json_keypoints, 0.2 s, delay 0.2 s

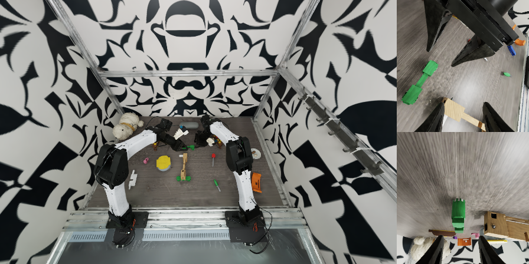R 422 -48 75, -3 51 -86, -100 -6 -1, 43. L 370 22 120, -2 -74 -67, -76 -43 49, 46. Camera -54 -57 801, 63 -1 -78, -1 -100 1
{"right": {"points": [425.2, -110.1, 178.0, 453.3, -46.6, 75.3, 390.9, -50.3, 75.0]}, "left": {"points": [371.9, 110.3, 200.8, 344.7, 7.7, 136.0, 394.8, 35.7, 103.9]}}

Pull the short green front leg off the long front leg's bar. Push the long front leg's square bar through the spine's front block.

{"right": {"points": [429.0, -109.6, 169.4, 457.7, -48.8, 65.1, 394.5, -51.4, 65.4]}, "left": {"points": [400.8, 146.0, 162.9, 370.7, 33.5, 119.0, 432.8, 44.3, 98.7]}}
